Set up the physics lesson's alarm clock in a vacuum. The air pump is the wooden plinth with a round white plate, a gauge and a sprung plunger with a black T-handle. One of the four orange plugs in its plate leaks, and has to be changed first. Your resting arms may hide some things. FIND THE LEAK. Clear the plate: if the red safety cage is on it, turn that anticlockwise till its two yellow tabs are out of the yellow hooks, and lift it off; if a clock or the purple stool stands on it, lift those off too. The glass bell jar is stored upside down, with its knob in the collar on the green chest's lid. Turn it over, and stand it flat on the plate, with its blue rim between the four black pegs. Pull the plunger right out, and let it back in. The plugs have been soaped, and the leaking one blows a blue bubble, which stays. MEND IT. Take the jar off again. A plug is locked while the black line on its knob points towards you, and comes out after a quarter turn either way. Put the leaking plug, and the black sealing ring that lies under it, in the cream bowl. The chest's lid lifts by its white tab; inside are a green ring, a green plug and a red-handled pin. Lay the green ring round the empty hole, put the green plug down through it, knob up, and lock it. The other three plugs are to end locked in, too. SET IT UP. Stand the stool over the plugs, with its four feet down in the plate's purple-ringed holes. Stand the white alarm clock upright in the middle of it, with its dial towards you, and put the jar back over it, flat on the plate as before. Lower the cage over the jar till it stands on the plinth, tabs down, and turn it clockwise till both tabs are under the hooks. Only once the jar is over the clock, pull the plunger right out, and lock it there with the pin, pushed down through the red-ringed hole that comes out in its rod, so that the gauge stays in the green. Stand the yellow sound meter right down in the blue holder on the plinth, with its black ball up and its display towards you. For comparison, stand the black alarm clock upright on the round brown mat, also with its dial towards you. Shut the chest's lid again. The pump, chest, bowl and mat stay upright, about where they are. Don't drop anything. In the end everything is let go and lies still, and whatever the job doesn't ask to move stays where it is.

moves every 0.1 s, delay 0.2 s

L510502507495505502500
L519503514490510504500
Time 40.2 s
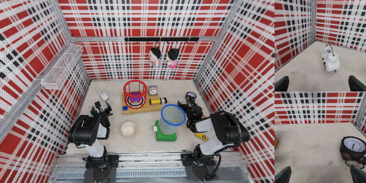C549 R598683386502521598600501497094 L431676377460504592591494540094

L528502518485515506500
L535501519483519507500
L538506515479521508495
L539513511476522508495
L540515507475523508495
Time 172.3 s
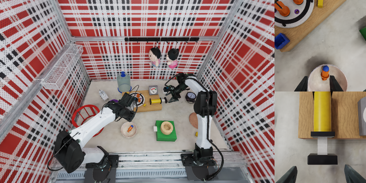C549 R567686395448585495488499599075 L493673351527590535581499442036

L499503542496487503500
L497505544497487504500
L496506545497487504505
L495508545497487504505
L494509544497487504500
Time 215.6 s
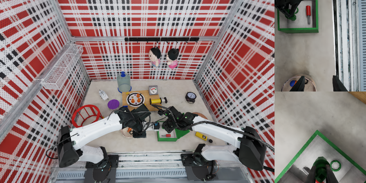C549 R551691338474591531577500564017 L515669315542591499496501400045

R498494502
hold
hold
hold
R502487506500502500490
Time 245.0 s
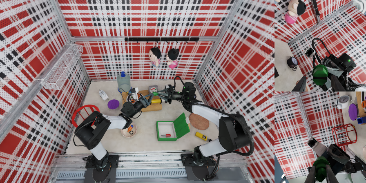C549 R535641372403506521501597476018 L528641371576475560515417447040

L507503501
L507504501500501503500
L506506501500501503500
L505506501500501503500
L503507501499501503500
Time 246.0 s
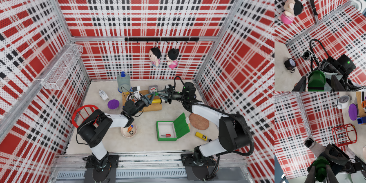C549 R535641372403506521501597476018 L531639372577474559515418445040

L501503500
hold
hold
hold
hold
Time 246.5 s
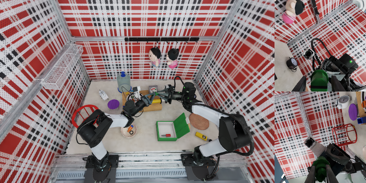C549 R535641372403506521501597476018 L531640372577476559516418445040

hold
L500500499500501500470
L500500499500501500470
L500500499500501500483
L500500500499500500490
L500500500499500500490
L500500500499500500490
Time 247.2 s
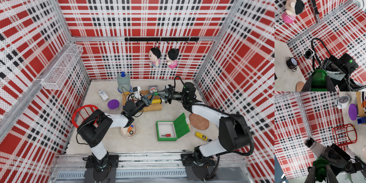C549 R535641372403506522501597476018 L531641372577476559516418445021

hold
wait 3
R500499500500500500515
R500499500501500500515
R500499500501500500512
L499495499
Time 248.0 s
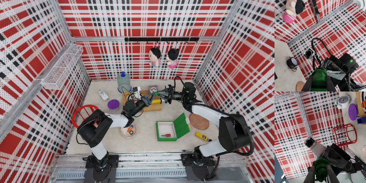C549 R535641372403506522501597476031 L531642372577478559517417447021

L499493499
L499493499502500498490
L499494499
L499494499
R510499498 L499494499
R521498496 L499494499
R531500488499500500500 L499495499
R538500479498500500500 L499496499
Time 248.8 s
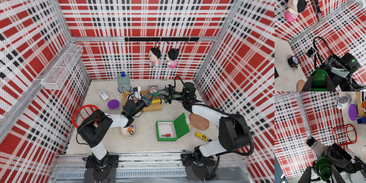C549 R536641372403506522501597476031 L531642372577478559517417447021

R531499474498499500500 L499497499
R518507467495499498500 L499498508499498503490
R506518462492501496500 L500498517497495506490
R501526459489502495500 L500499524495493509490
R489530477487506493500 L497501531492490514490
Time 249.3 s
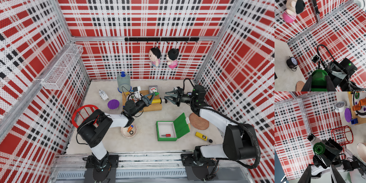C549 R549642367404508527501597475031 L532640373577477559516417446021

R479532497486508490500 L493506537490487518490
R480528507488508491500 L491512533490488517490
R481523520489509491500 L488516529489488518490
R479514529492509491500 L487521526488489519490
R475507534494508492500 L486518526488488519490
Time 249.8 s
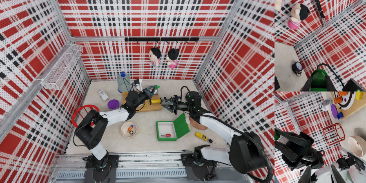C549 R543653359407520530508592462031 L533634381574487565528418451021

R474506533496507493500 L481514528488487521490
R476507531496507494500 L477514528487486523490
R484505521496506496500 L472519528486486526490
R493501512497504498500 L469524526485486527490
R499496506498503499500 L468533523484487529490
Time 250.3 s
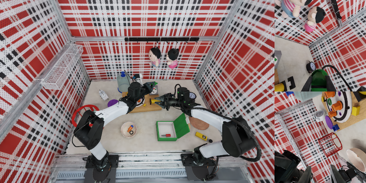C549 R533659371411532534515589456031 L530633391567507574548420464021

R499494503 L467541522482488530490
R498494503 L467551521481489531490
R498494502 L466559521479489532490
R498495501 L465563518479490532490
R498498500 L463561515479491531490
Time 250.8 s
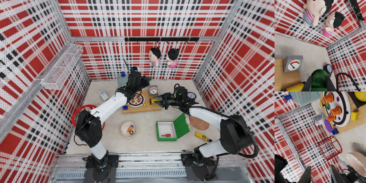C549 R533659373413534536516588455031 L521632399553531579570432480021

L461560512480492531490
L460559511480493531490
L459561509480494531490
L459562507479494530490
L457564504479495530490
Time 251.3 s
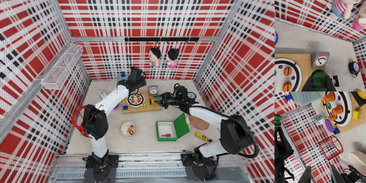C549 R532658373413534536515587454031 L512645406534557575588452497021

L457564502478496530490
L457564499479497529490
L459563497480497527490
L463556495482498523490
L470550494486498519490
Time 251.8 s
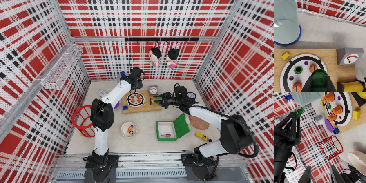C549 R532658373413534536515587454031 L502662410513577563597478506021

L475543495489498515490
L478539495491498513490
L479540495491498511490
L481542495491498510490
L482541496492498509490
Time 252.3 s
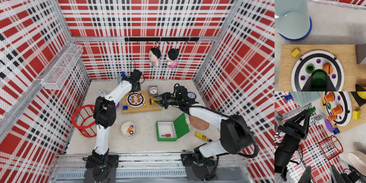C549 R532658373413534536515587454031 L497672409503583556599491508021

L484537496493498509490
L484535496494498508490
L484535496494498508490
L484535496494498508490
L484531496494498508490
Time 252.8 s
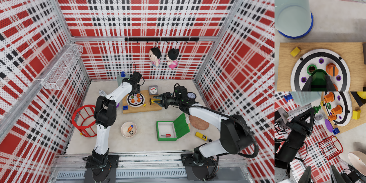C549 R532658373413534536515587454031 L497677409502584554599492508021

L485528497494498508490
L484527496494498508490
L484527495493498508490
L484527495493497508490
L484527494493497508490
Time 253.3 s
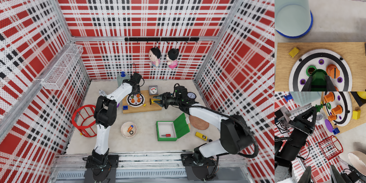C549 R532658373413534536515587454031 L497679410502584555599492507021

L485524494493498507490
L488516494495499505490
L493506495497499503490
L498500497
L501498499
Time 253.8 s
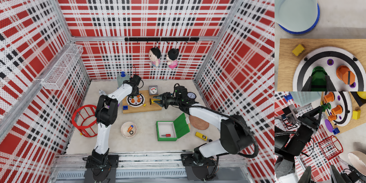C549 R532658373413534536515587454031 L493686408496587550599499510021

L502498499
L503498500
L502497501
L502497502
L502497502
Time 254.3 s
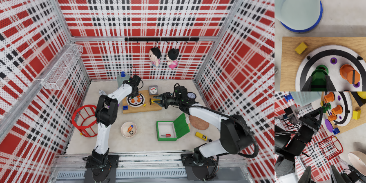C549 R532658373413534536515587454031 L492686408494587549599501510021

L502497502
L501497502
L501498502
L501498501
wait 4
L501499500
L502499501501500500490
L502500501
L501501500
L501502500
L501503500
L501504500
L501505500
L501506500
L501507499
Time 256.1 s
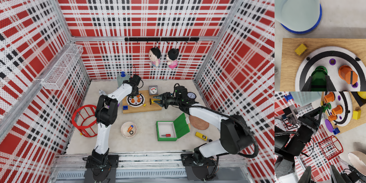C549 R532658373413534536515587454031 L492685409495586550599500510021

L501508499
L500509498
L500509498
L500509497
L500509497
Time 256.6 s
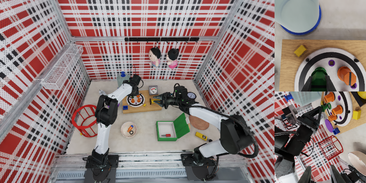C549 R532658373413534536515587454031 L493685409495586551599499511021

L500509497
L500507498
L500505499
L501502500
L501502499
